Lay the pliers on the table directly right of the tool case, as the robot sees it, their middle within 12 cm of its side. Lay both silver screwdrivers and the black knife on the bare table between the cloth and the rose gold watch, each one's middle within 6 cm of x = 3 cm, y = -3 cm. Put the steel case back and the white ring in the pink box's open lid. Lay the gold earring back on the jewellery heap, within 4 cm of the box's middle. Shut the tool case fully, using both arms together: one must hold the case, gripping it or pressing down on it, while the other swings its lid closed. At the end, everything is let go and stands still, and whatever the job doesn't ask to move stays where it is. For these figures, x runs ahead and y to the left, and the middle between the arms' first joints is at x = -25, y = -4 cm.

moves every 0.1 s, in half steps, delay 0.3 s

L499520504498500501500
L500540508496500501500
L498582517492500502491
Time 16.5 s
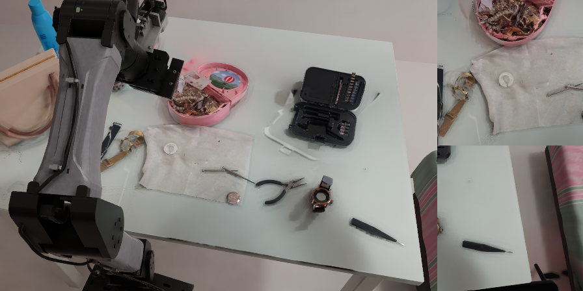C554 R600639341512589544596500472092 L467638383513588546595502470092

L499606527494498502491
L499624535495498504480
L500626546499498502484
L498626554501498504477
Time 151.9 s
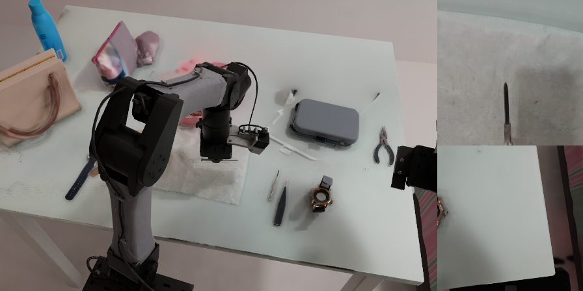C554 R588656341511593535596499473092 L495702384499600500498500400004

L496480493
L496486495
L497494497
hold
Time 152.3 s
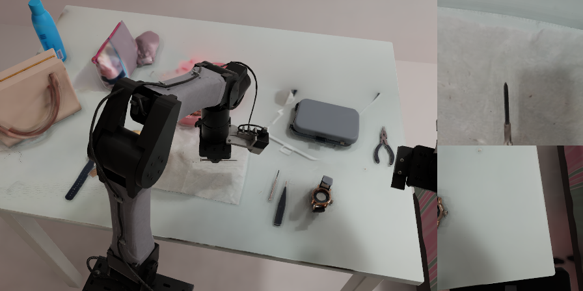C554 R588656341511593535596499473092 L494700383499600500498500400004

hold
hold
hold
L507502494500490500500
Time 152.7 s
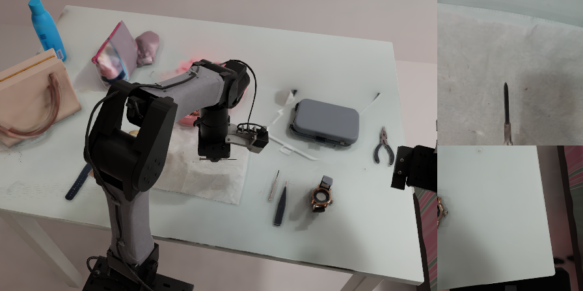C554 R588656341511593535596499473092 L494699382499600500498500400004

L515504488500480500500
L531506471500458500500
L544506457500438500500
L556510441500420500500
L557514435498406501500
L557518435498398501500
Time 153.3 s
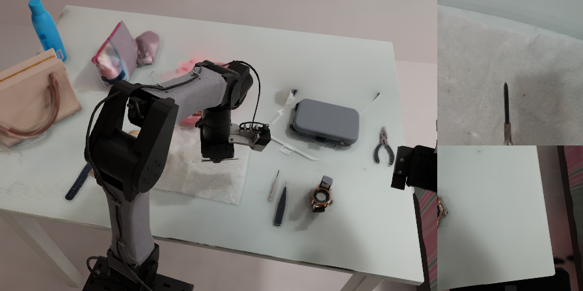C554 R588656341511593535596499473092 L496698381499600501509501400004

L558518439500392500500
L558518439500390500500
L560516440502388499500
L559522444501390498500
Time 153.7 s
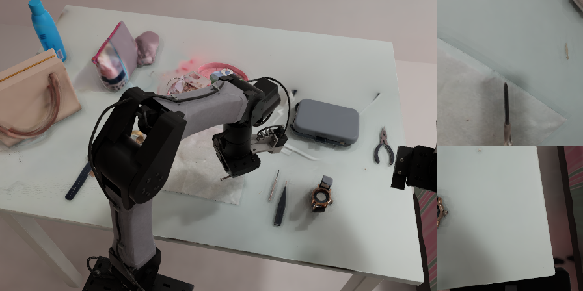C554 R588656341511593535596499473092 L506699370498600500547501412004

L558528447501394498500
L542548466501418498500
L528566482501442498500
L515574496502464499500
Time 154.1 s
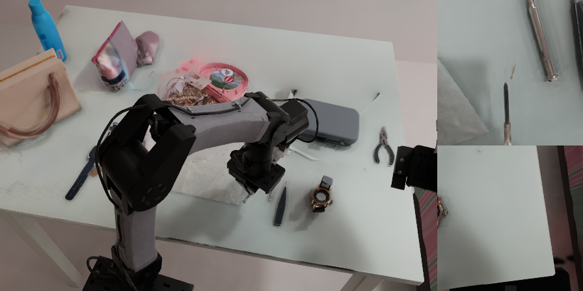C554 R588656341511593535596499473092 L516699359498600499582502443004

L511572501500480500500
L511556503502490499500
L511542503501494498500
L509534502499496498514
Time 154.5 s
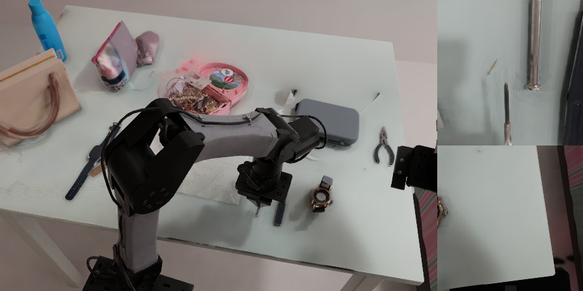C554 R588656341511593535596499473092 L520704355498600499595502467004

L506532500500498500507
L504532499
L503532497
L499528498
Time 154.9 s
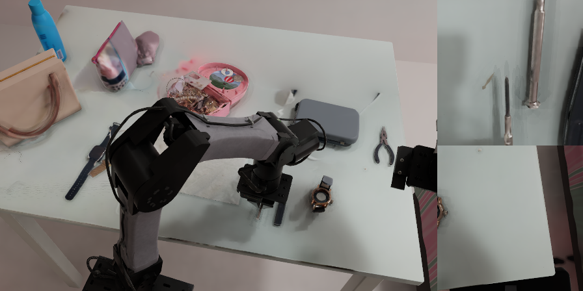C554 R588656341511593535596499473092 L521706356499600500595501470011

L502516499
L504506501
L504500501
hold
